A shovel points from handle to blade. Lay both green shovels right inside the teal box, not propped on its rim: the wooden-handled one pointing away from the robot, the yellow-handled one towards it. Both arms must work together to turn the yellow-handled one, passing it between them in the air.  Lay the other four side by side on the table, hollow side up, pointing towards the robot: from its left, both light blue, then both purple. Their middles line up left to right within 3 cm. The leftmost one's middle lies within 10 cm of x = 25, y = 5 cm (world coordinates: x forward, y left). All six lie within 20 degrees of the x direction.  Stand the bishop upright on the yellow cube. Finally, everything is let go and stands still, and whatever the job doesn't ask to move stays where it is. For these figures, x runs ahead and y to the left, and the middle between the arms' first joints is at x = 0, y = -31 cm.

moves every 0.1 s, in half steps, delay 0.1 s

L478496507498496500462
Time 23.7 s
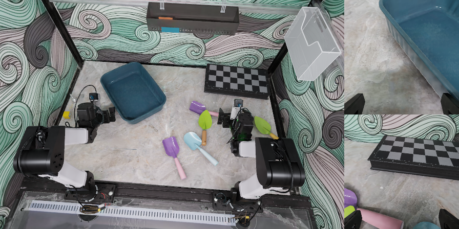C560 R574697375502535594600496500093 L421706380503556583600494500093

L457490517494494500462
L434484526490490499481
L422476537488488499500
L440484528486492499500
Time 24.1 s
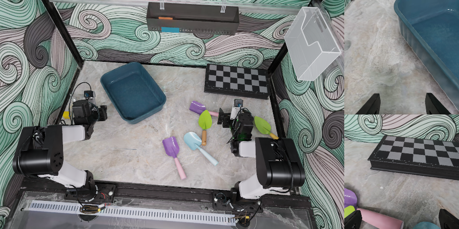C560 R574697375502535594600496500093 L412703384497557582600494507055

L443496522480490499500
L439502518478488497500
L429498522478486497500
L423494523478482499500
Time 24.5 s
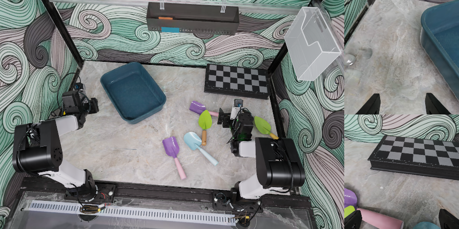C560 R574697375502535594600496500093 L401700389491563577599495516055

L423494523478482499500
L425496519476482500500
L419496519478480499500
L421498515478480501500
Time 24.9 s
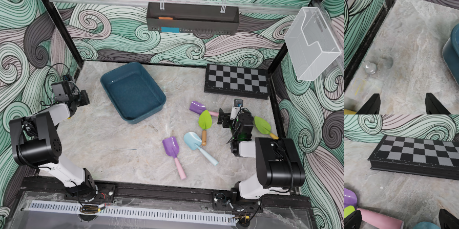C560 R574697375502535594600496500093 L389697395484568571597495526055

L427500513480482501500
L444502507484486501500
L456514507486490501500
L466522506490492501500
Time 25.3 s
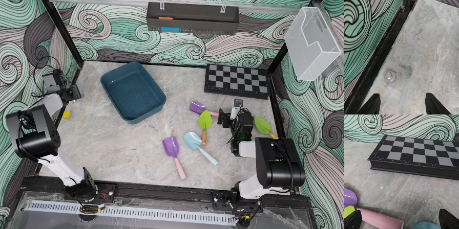C560 R574697375502535594600496500093 L380696398479573565594498533055

L469526510492494501500
L471522510494494500500
L473512512496496502500
L475506512
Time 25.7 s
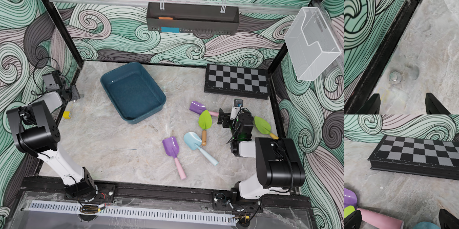C560 R574697375502535594600496500093 L377700399478575562593498535055

L477504511
L475506514498496502500
L475506514
L479504511
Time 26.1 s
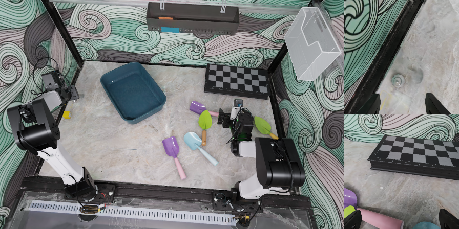C560 R574697375502535594600496500093 L375702400477575562593499536055

L484500507
L486498505
L486496507
L486496507
L488496507
L488496505
L488498505
L488498505
L488498505
L488498505
L488498505
L488498505
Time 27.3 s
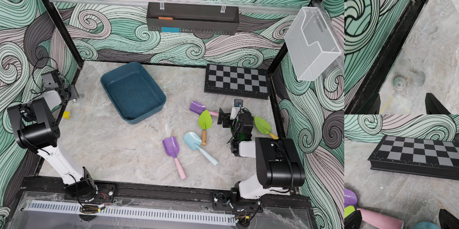C560 R574697375502535594600496500093 L374702401476575561593499537055

L492498502
hold
hold
hold
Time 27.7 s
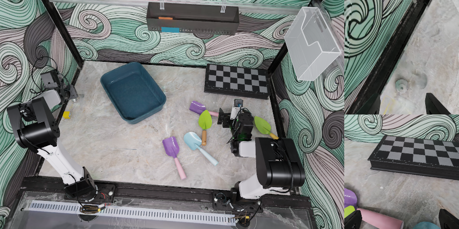C560 R574697375502535594600496500093 L373702401476575561593499537055

L498522502
L496540504
L495550508
L495548508
L495538508
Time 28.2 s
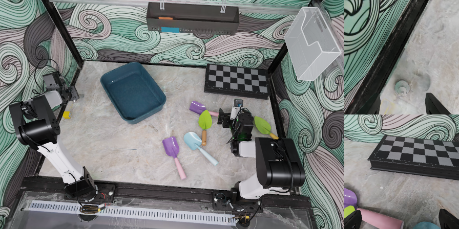C560 R574697375502535594600496500093 L372708402476576560593500537055

L497528508
L498524506
L498520502
L500520502
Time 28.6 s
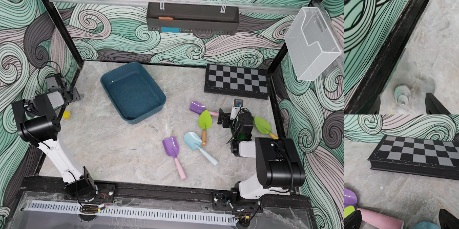C560 R574697375502535594600496500093 L372711404476576561593500537055

L500522502
L500520502
L500520500
L500516500
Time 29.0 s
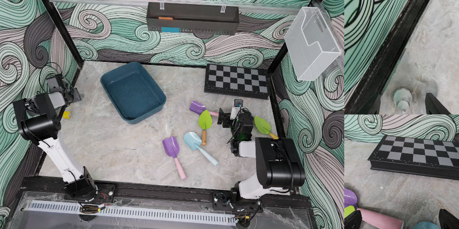C560 R574697375502535594600496500093 L371714404476576561593500537055

L500510500
L500508500
L502506500
L502506498
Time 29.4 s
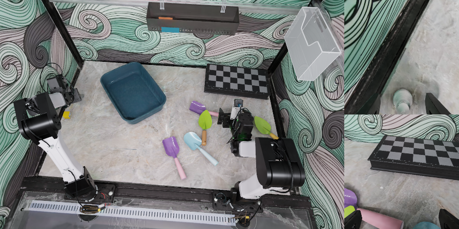C560 R574697375502535594600496500093 L371714405476575561593500537055

L502506498
L502506498
L502506498
L502506498
L502506498
L502506498
L502508496
L502508494
L504508494
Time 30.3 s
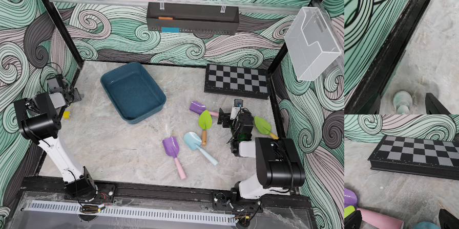C560 R574697375502535594600496500093 L371714405475575562593500537055

L504510494
L504510494
L504510494
L504510494
L503510492
L504508494
L502506494
L502504498
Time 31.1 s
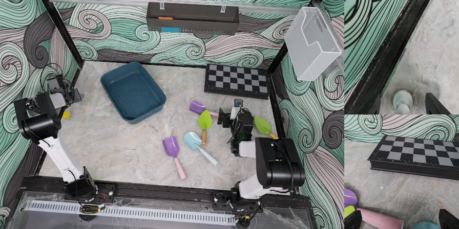C560 R574697375502535594600496500093 L371715405475575561593500537055

L502502498
L502502498
L502502498
L502502498
L502502498498500500460
L502502498498500500460
L502502498498500500464
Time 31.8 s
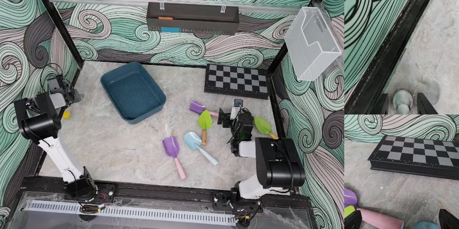C560 R574697375502535594600496500093 L371715405475575561593500538023

L502502498500500500478
L502502498500500500478
L502502498500500500478
L502478498
L502452498
L501414492
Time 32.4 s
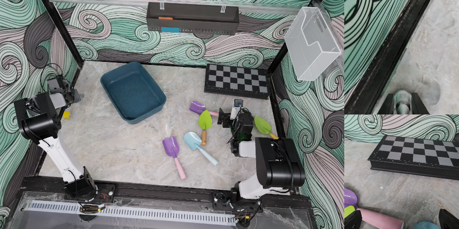C560 R574697375502535594600496500093 L371715405475575561593500538023

L501378488500498500490
L496376468504494502490
L491394446508492503490
L491432422504488502490
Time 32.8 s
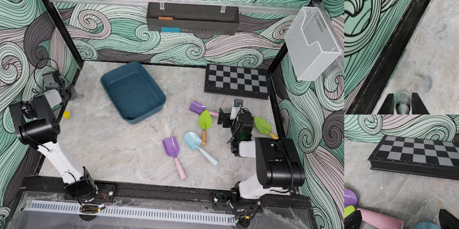C560 R574697375502535594600496500093 L371701401474575561592500539023

L494470406500488498490
L494482408500488498490
L495478418502490500490
L494470444506492502490
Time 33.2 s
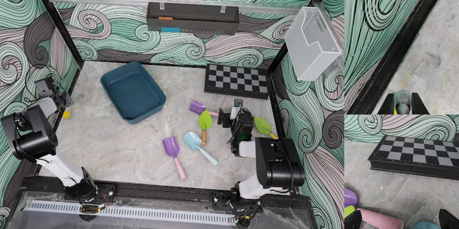C560 R574697375502535594600496500093 L370702385472578556590501544023

L496480468508496501490
L497496482508498501490
L497506488508498501490
L496502494508498503490
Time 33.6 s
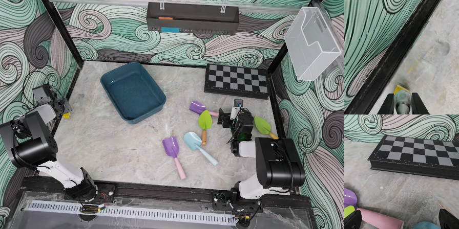C560 R574697375502535594600496500093 L370704379470578555588501547023

L494494504510500503490
L495492508510500503490
L495496508508500503490
L496500506506500502490
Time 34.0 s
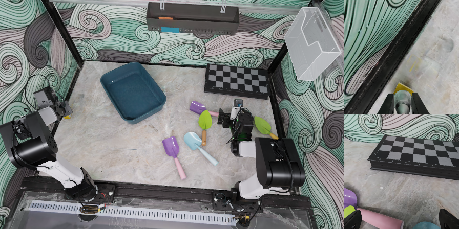C560 R574697375502535594600496500093 L370705378469577557588501547023

L496504506
L498506504
L498504504
L498502504
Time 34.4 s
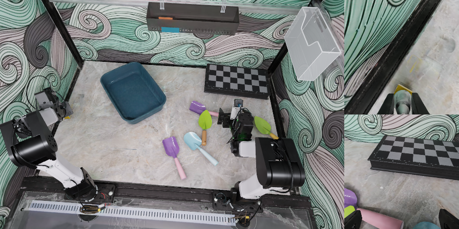C560 R574697375502535594600496500093 L370707378469576557588501547023

L498496504
L498494504
L498494504
L498494504
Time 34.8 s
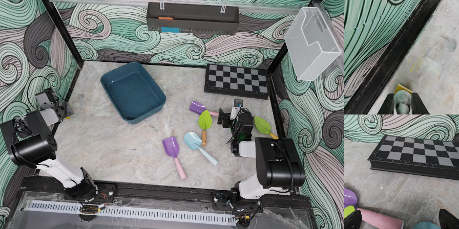C560 R574697375502535594600496500093 L370707379469576557588501547023

L498494502
L498494502
L498494502
L498494502
L498494502
L500494502
L500494502
L500494502
L500494502
L500494502
L500494502
L500496502
L500496502
L500496502
L500496502
L500496502
L500496500
L500496500
hold
L502496502
L502496502
R515494481490500499460 L502496502502500500533
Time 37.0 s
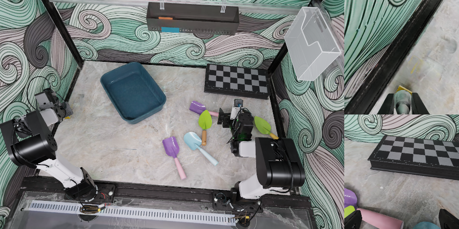C560 R574697375502535594600496500093 L369707379469576557588500547023

R530488462480500499460 L502496502502500500533
R545480443466498498473 L506474494502500500526
R548482431454496499492 L511450483
R536502434446492499500 L517424477
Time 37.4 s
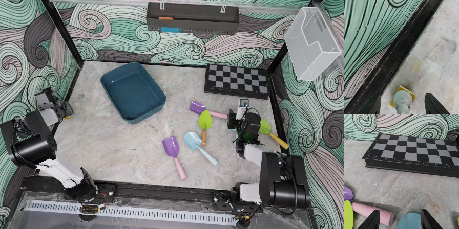C560 R582690369505542591600495497047 L370705378469575558588500547054

R524520432442488502500 L522410473498502500500
R512536435442488504500 L522420475
R508532437446488505500 L529422480494504496500
R508518441452490503500 L533420484492506497500
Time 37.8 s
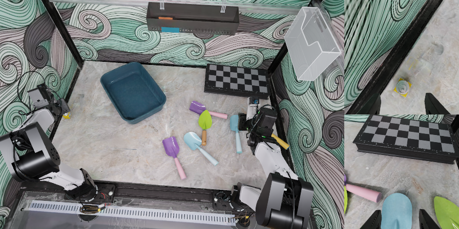C560 R587690362504562579600494500047 L372692375468574559588500547054

R513504445458490503500 L539416486492506497500
R507500455468492502500 L535434490492506499500
R507498455468492504500 L553452487492506499500
R507498453466492504500 L571468482490506499500
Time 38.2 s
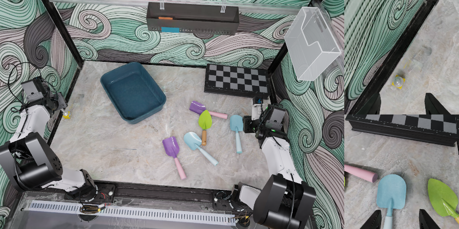C560 R590690356502574567600495503047 L376681374471575559590501544054

R515494451464492504500 L587466483490506499500
R508500461472492504500 L561466484
R507506455468492504500 L557474484496498500491
R507504451464492506500 L561480484496498500491
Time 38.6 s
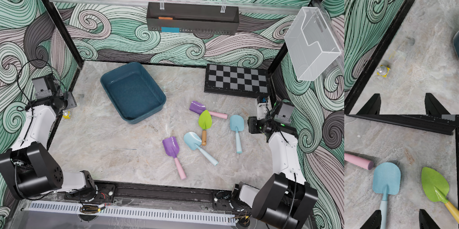C560 R594688351502582558600495504047 L389679372475577558592501538051

R517494451462492504500 L579484483496500500495
R511494459470492504500 L561488482
R511498449468492504500 L557494478494496500500
R514500441464494504500 L562502474492496501500
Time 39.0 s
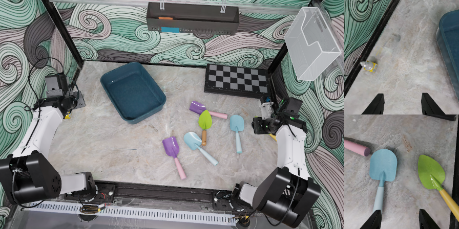C560 R597686347500588547600496507047 L400676372478577560594501535046

R524494436462494504500 L578504473490498501500
R515494447468494504500 L559502476492498501500
R509516447472494504500 L553502475492496502500
R507536447472494504500 L557500474494496502500
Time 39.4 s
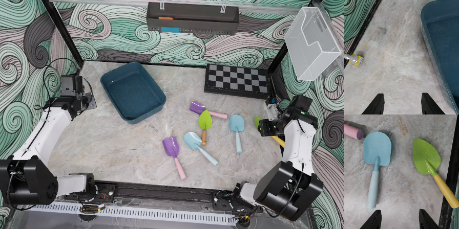C560 R602684341500594535600497508047 L413677370480579558595501531046

R515548447472494504500 L575496475494500504500
R509544455476496505500 L555494479
R500532464482496505500 L549492481496494502500
R493516476488496505500 L555488483496496502500
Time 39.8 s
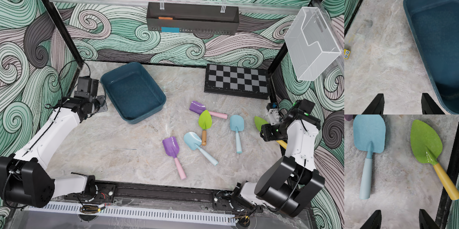C560 R605689337500596528600498509047 L425678368483581556596502527046

R491512481490496505500 L571486486496498504500
R489512481490498507500 L555488489
R489510481490498507500 L549492489496496504500
R489510481490498507500 L553492487496496504500
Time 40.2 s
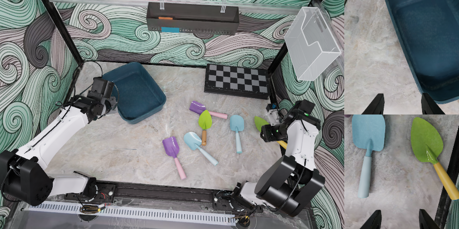C560 R605689337500596528599497510047 L437678366486582556597502523046

R489512481490498507500 L569490486496500504500
R489510481490498507500 L555490489
R489510481490498507500 L551492489498498504500
R491510481490500507500 L555492489498498506500
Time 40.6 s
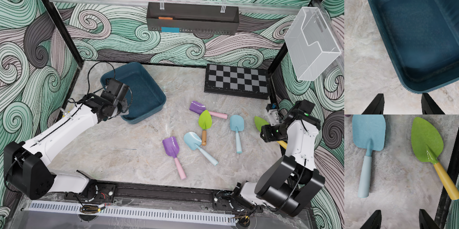C560 R605689337500596528599497510047 L448678364489583555598501518046

R491510481490500507500 L571490488498500506500
R491510481490500507500 L553492489498498506500
R489510483490500507500 L547492489498498506500
R489510483490500507500 L551492487498498506500
